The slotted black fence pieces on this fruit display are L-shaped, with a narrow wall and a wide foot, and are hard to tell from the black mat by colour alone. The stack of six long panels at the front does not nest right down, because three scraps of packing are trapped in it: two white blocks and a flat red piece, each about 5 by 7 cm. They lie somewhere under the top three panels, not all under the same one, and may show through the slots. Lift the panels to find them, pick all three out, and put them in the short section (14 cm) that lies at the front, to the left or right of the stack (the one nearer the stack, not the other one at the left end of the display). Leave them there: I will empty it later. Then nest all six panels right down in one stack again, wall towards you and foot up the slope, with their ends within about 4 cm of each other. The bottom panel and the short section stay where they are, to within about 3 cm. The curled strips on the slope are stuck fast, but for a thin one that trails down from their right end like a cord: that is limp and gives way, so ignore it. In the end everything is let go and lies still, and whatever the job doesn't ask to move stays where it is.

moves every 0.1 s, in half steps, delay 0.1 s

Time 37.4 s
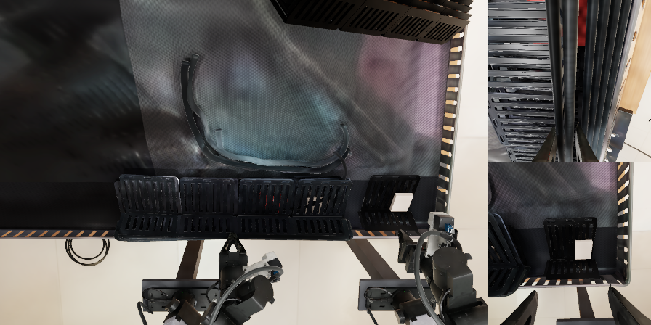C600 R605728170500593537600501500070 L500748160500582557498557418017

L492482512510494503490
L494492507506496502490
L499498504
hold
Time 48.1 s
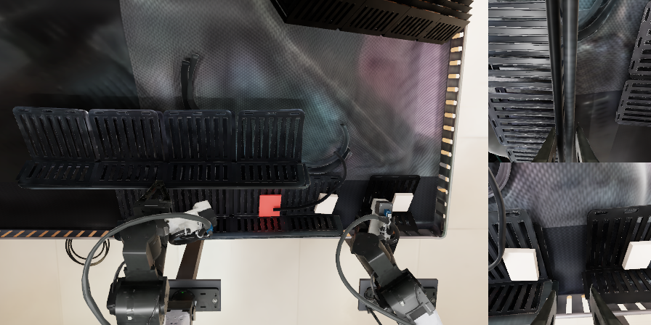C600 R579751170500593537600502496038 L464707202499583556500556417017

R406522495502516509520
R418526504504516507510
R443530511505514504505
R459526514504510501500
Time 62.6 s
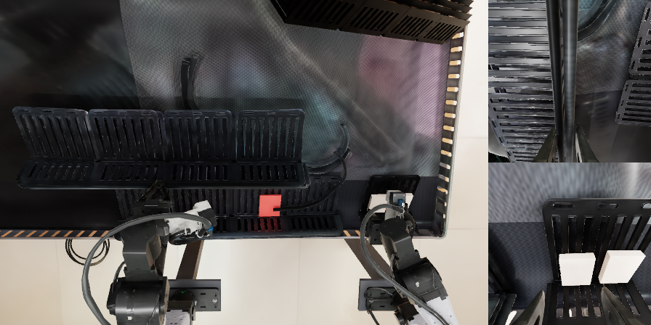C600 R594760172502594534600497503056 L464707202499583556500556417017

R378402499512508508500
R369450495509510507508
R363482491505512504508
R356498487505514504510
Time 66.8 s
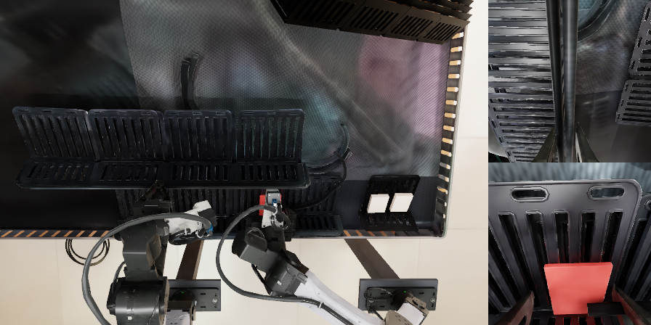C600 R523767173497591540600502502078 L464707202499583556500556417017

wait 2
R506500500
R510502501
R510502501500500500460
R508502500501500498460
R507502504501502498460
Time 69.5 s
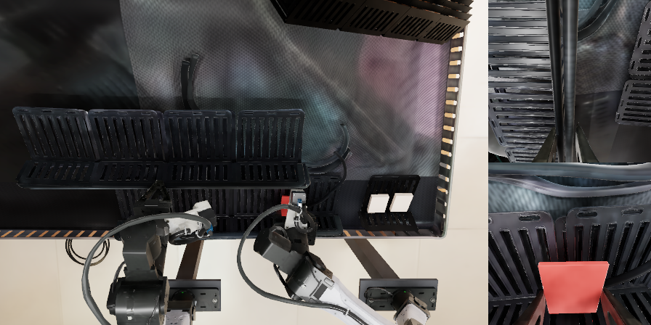C600 R540755174503593537600498497055 L464707202499583556500556417017

R637458486505492504490
R635474485505490505490
R633480483505488505490
R631480482505486505490
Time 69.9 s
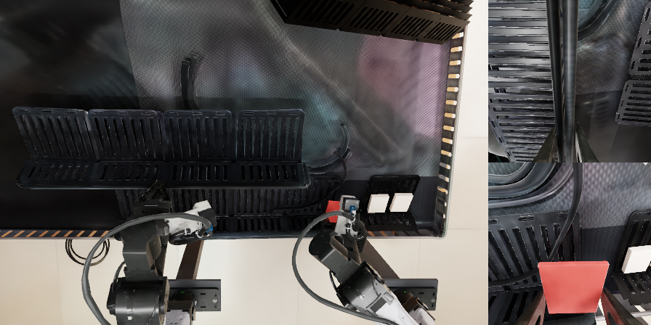C600 R568751173505592538600497494055 L464707202499583556500556417017

R625486485503484505490 L512508487
R619492489503482505490 L522516473
R590520496503480505490 L551538437502498501490
R566544502503478505490 L577548403
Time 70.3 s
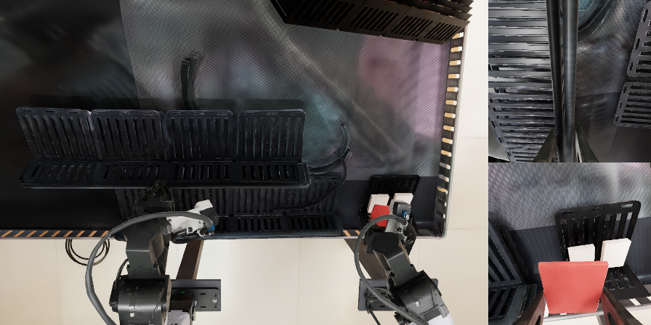C600 R595752170505592539600498491055 L466711201499583555500555417017

R536564504501478502490 L594552377506494502490
R524568504501478502490 L593554372506490502490
R507548506503480505490 L586562376505484504490
R498532506501484504490 L574570382505480504490
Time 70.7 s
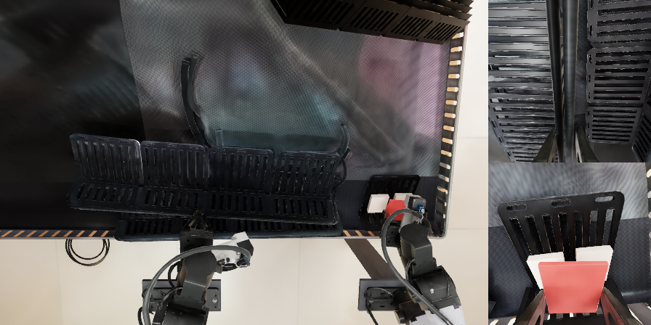C600 R606764171504592539600498494055 L485720181503583556494556417017

R485510508501486504490 L552580400505476505490
R479500509503488505490 L533586420507472504490
R476492510503490505490 L503590451509470507490
R478490511505490505490 L481594470509472507490
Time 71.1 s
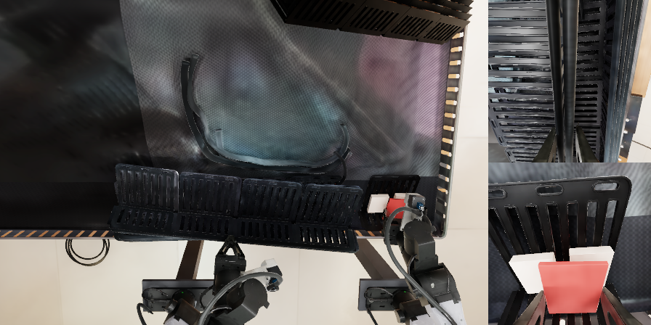C600 R608768170503592538600498496055 L500735162504585553492553416017

R478488513505492505490 L468582487508476508490
R478488513505492505490 L465570492506482510490
R480488511503494503490 L469548500506486510490
R485490510503494503490 L472534503506490510490
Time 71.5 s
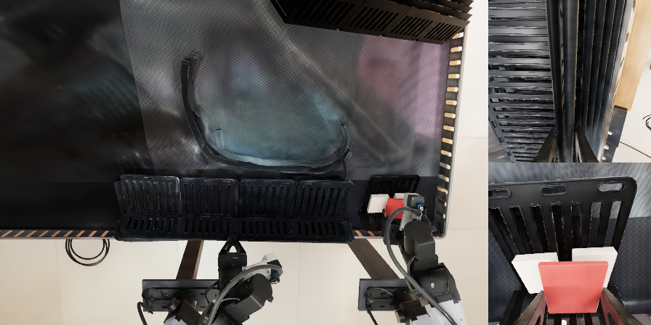C600 R607768170501592538600500498055 L500749159501585552499552415017

R489488511 L475522501506490510490
R489488511 L475518499504492509490
R492490508 L475514499504492509490
R496494505 L477512500504492509490
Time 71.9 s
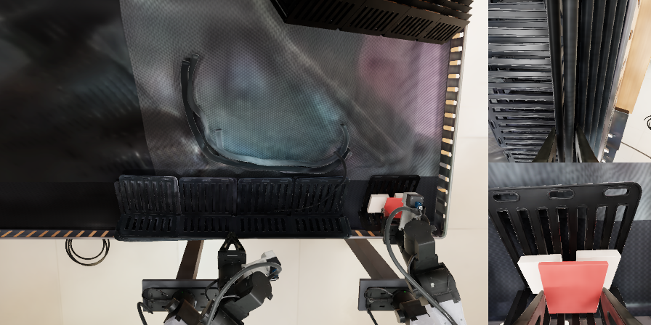C600 R606768171500592539600501499054 L500751159500585553499553415017

R499496502 L477512500504492509490
L477510500504492509490
L480510499502492509490
L484506500502494509490
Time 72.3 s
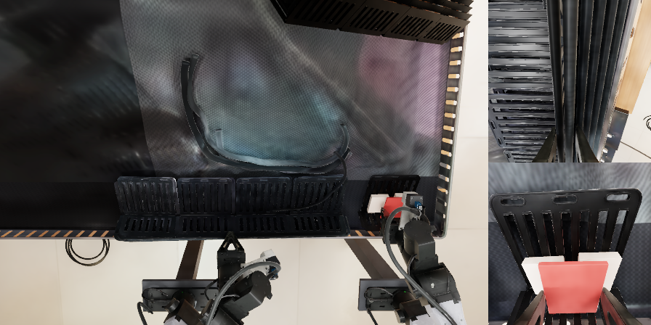C600 R606767172499592540600501500054 L499751159499585553500553415017

L485504500502496509490
L485504500502496507490
L487502501502498507490
L489504501500498506490
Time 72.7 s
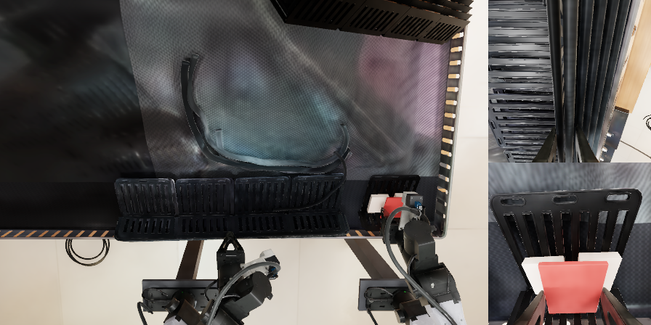C600 R606767172499592540600501500054 L498752159498584554500554416017

L492502500
L492502500
L494502500
L494502500
L494502500
L494502500
L496502501
L496502501
L495502503
L495502503
L498502501
L498502501
L498502501
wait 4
R499508504
R498516508
R498522508
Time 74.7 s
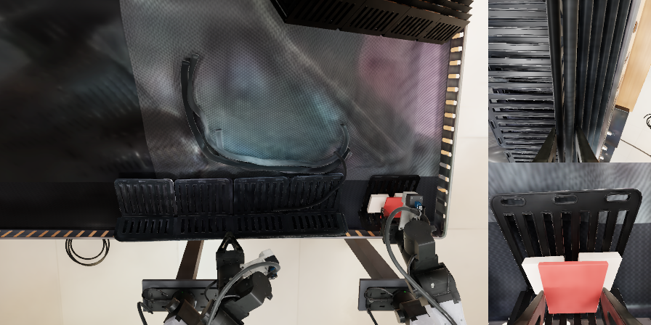C600 R606767172499591541600501500054 L498752159497584554500554416017

R499530504
R501530496494500498490
R502528492492502498490
R503524488492500498490
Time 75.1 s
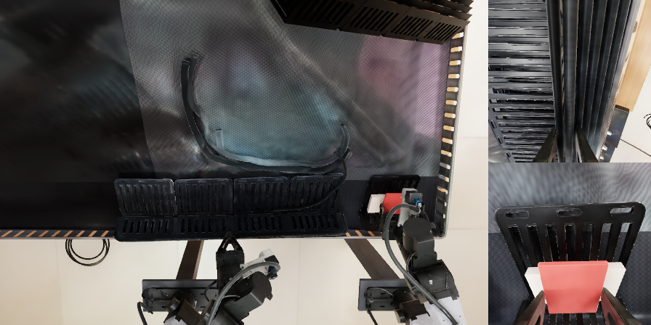C600 R605767174499591542600502500054 L498752159497584554500554416017

R503524490494500498490
R503522490
R503522490494500498490
R504522487492500498490
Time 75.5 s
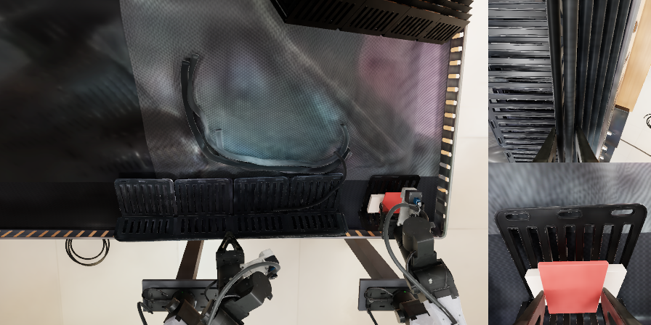C600 R605768175499591542600502500054 L498752159497584554500554416017

R503516488
R502508492
R501504496
hold
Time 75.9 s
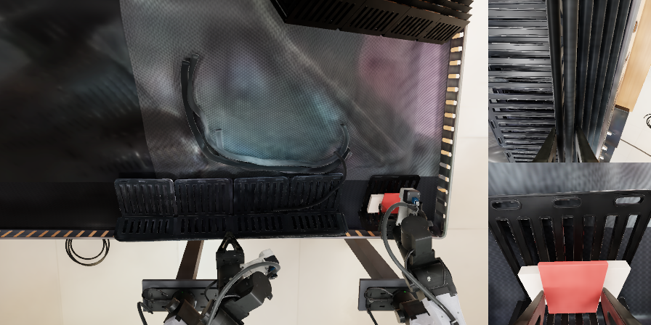C600 R605770173499592540600501500054 L498752159497584554500554416017

hold
hold
R500502500500500500514 L498500501502500501514
R500502500500500500514 L498498501502500501507
R500500500500500500512 L498500501500500500505
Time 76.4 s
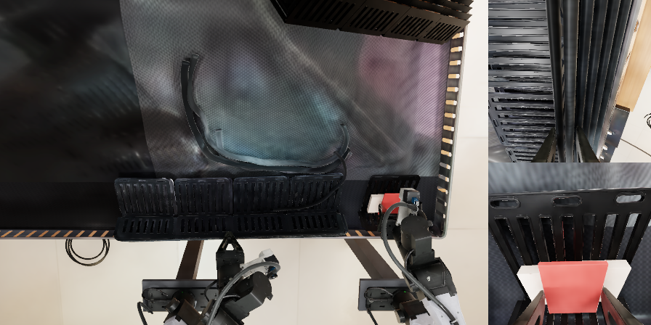C600 R605770173499592540600501500061 L497751159495583556500556417022

L504508493495502496500
L505506495495502496500
L505506495495502496500
L505506495495502495500
R499480504 L508492488495502495500
R498460506 L507480481495502495500
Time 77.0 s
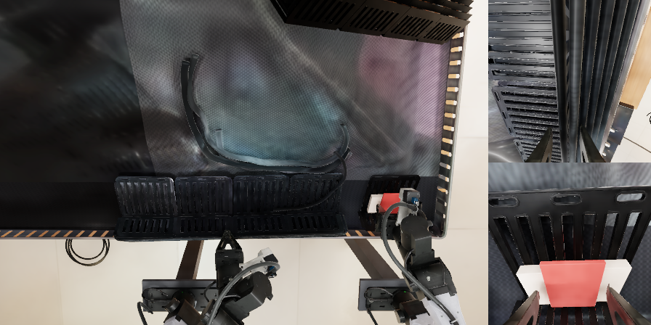C600 R606771173499592539600501500067 L496751159493582556500556417024

R491406510504500501508 L513470477496504491517
R483354522510500503508 L540460474494508476517
R475332524517500505517 L553456467493510467532
R472340517519502505514 L558456462492512462524
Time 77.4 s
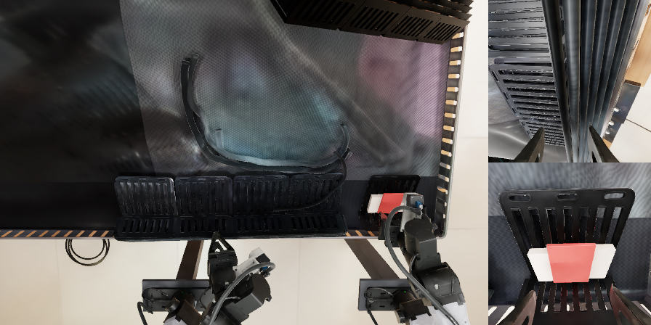C600 R605759171501594533600499501077 L490748158480580557495558418046

R479382509513504504511 L559460460490512460532
R487412509512506503505 L557464458490512462521
R497446510510506501500 L558472462488512461517
R500464508510506501500 L557480466487512463508
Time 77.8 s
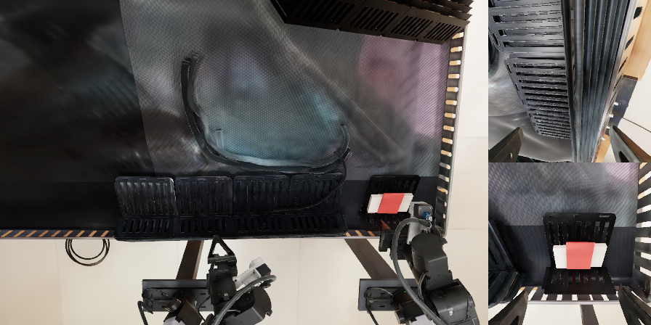C600 R601743171498593536600501502091 L490742155483579559495559420085

R502474507508506500500 L554488469485510465500
R502476507508506500500 L554492471484510467500
R502476507508506500500 L553494473484510467500
R502476507508504500500 L555496474484512467500
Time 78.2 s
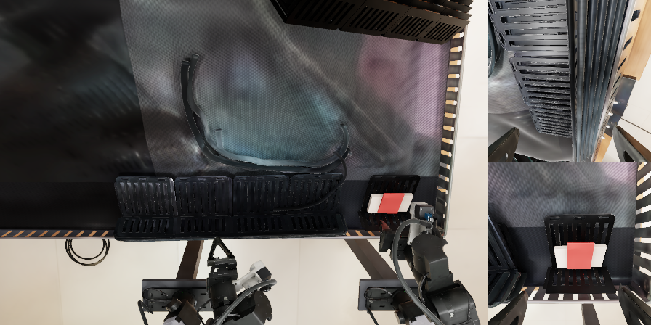C600 R601742171498593537600501501091 L490740155483578560496560420090

R503478505506504500500 L554498471484512467500
R503484505 L554498471484512467500
R501490502 L549502472484512469500
L542508474482510474500
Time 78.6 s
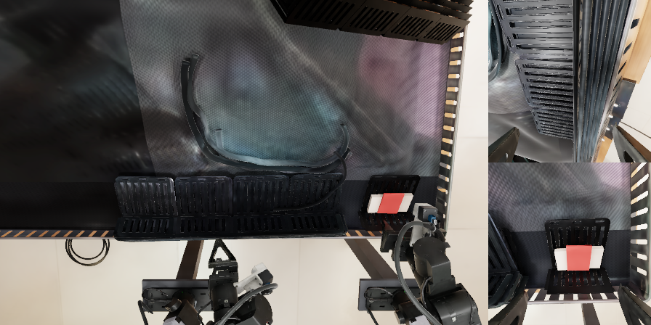C600 R602739172499592539600501500091 L492738154487578561498561421090

L537514477483510481500
L531516479484510483500
L524514482485508487500
L517512484488506490500
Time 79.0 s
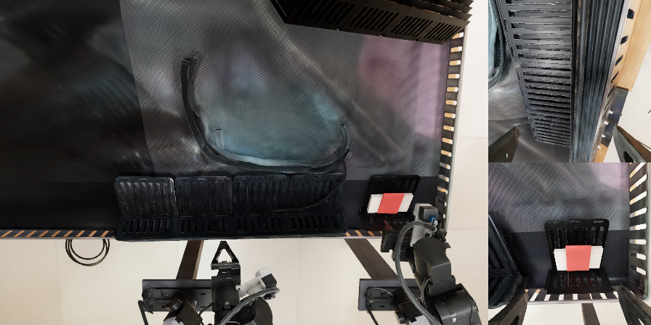C600 R602739172500592540600501499091 L495738153494581559500559419090

L511510489491506493500
L507506491495504496500
L504504495
L501504498
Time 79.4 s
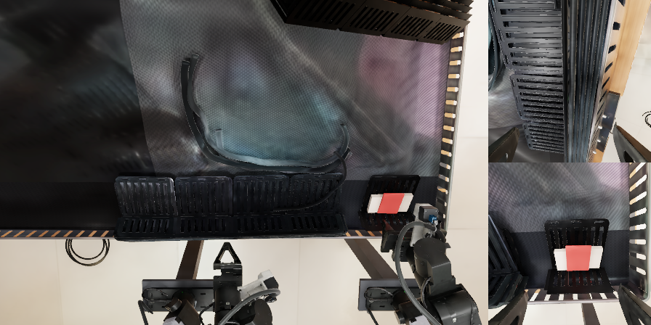C600 R602739172500592540600501499091 L497739151498583556501556417090

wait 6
L498502501
L498502499
L498504499
L496502501
L496502501
L496502501
L496502501
L496502501
hold
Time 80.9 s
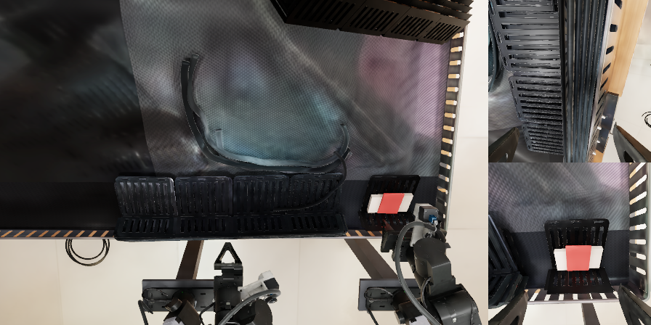C600 R602739172500592540600501499091 L497740151499583555500555417090

hold
hold
hold
hold
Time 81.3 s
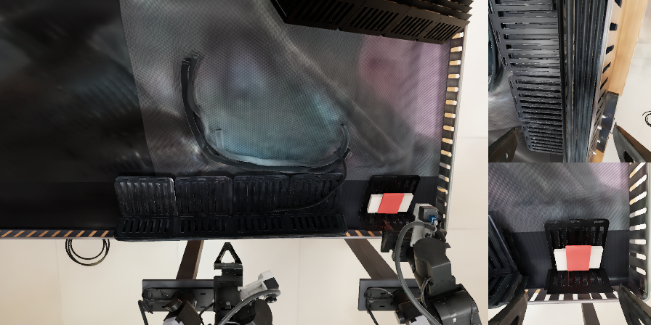C600 R602739172500592540600501499091 L497740151499583555500555417090

done
